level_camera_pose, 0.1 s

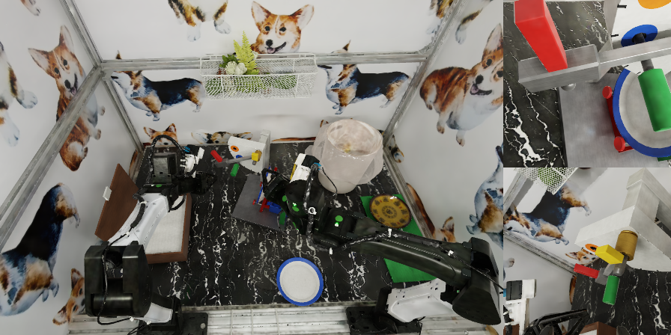R 43 559 432, -40 21 89, 65 75 12, 35. L -142 686 520, 61 51 60, 79 -42 -45, 26. Camera 894, -1 77 63, 100 1 0
R511640358460521589565575512035 L464672380561551560579458455026

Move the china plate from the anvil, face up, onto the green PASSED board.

R517640351448524582570568524035 L472675375567543560573472438020
